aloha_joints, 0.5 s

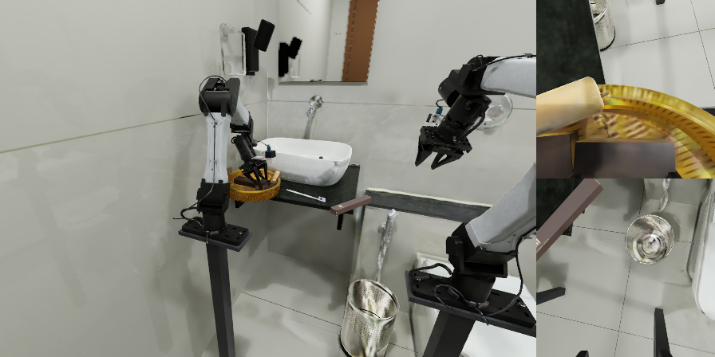R joints 14 63 70 -72 -7 7, 228 -230 225, 37 22 -90, 17 -97 -17, 39. L joints 12 108 72 -67 30 117, 297 287 63, -9 -53 -84, -98 19 -2, 46. Camera -502 -73 429, 86 36 -38, 39 -92 0
[0.214, 1.891, 1.261, -1.171, 0.524, 2.041, 0.49, 0.246, 1.108, 1.214, -1.249, -0.123, 0.131, 0.41]

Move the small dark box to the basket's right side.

[0.209, 1.943, 1.227, -1.118, 0.568, 2.025, 0.47, 0.246, 1.108, 1.214, -1.249, -0.123, 0.131, 0.42]
